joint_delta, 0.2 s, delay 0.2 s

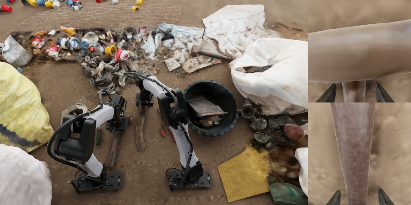R joints 26 135 110 -64 -5 26, 405 10 21, -2 10 -99, 1 -99 -10, 51. L joints -15 93 49 -42 0 -7, 264 145 19, 9 -1 -100, -13 -99 0, 55. Camera -145 -21 901, 55 -3 -83, -3 -100 2

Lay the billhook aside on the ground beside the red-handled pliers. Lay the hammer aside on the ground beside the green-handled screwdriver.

R499498513485494501449 L501491509484501496445
